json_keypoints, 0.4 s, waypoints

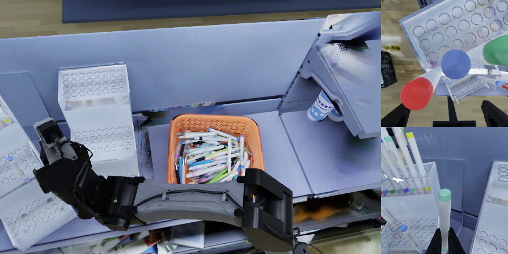R 292 176 268, 85 48 -22, 47 -88 -10, 10. L 270 357 302, 43 -1 -90, -1 -100 1, 92. Camera -75 7 893, 49 -18 -85, -20 -97 9
{"right": {"points": [190.1, 118.8, 293.7, 285.3, 189.0, 269.1, 299.1, 162.9, 266.0]}, "left": {"points": [218.4, 358.9, 410.1, 269.9, 301.2, 302.6, 270.7, 413.2, 301.2]}}

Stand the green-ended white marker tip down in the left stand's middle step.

{"right": {"points": [179.3, 147.0, 287.4, 279.3, 213.7, 279.1, 288.8, 196.2, 277.1]}, "left": {"points": [218.3, 358.8, 410.2, 269.8, 301.1, 302.7, 270.5, 413.1, 301.3]}}
